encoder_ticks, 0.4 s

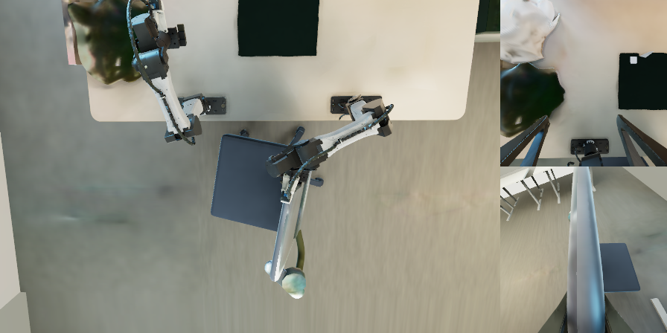R joints 115 88 95 -65 -46 -35, -255 -43 305, -80 4 -59, 18 96 -19, 28. L joints 14 76 96 -84 8 11, 272 357 296, 46 -2 -89, 2 -100 3, 93. Camera 131 20 1602, -23 6 -97, -1 -100 -6
3354,3051,3132,1307,1529,1646,28,2209,2916,3146,1098,2135,2170,93

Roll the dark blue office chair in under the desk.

3330,2991,3069,1404,1606,1797,0,2209,2916,3146,1098,2135,2170,93
